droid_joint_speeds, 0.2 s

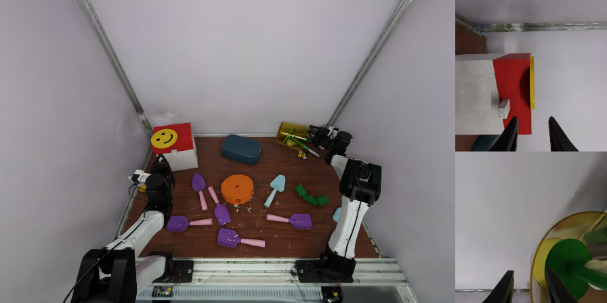R joints -19 139 97 39 -42 82, 646 -411 160, 93 37 -6, -2 -12 -99, 33. L joints 0 69 25 44 -17 -89, 381 352 236, 96 29 0, 0 -1 100, 36. Camera -49 63 800, 64 1 -77, 0 -100 -1

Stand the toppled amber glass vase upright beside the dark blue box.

[0.04, 0.09, 0.16, -0.04, 0.06, 0.01, 0.66, 0.00, 0.00, 0.00, 0.00, 0.00, 0.00, 0.61]
